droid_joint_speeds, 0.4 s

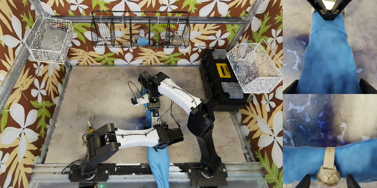R joints 39 124 115 -79 -2 -56, 326 -23 123, -1 5 -100, 100 10 0, 50. L joints -74 111 79 -51 -41 -77, 209 -33 95, 66 8 -74, 9 -100 -3, 84. Camera -118 50 943, 54 -2 -84, -1 -100 1

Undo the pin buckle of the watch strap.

[0.00, 0.01, 0.02, -0.02, 0.02, 0.01, 0.58, 0.00, 0.00, 0.01, -0.01, -0.01, 0.01, 0.54]
